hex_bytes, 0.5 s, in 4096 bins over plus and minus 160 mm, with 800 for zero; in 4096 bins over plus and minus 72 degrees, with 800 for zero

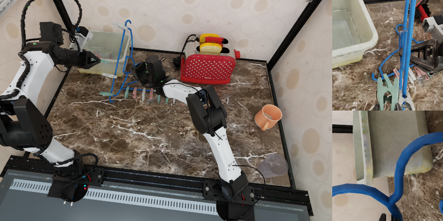R -145 709 650, -72 32 61, 29 94 -15, 6. L -269 590 587, 54 65 54, 83 -29 -48, 15. Camera 837, 2 86 51, 100 -3 0

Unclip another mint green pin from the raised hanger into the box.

800800800800800800FFFAEC43298C8DC82D85CFFF
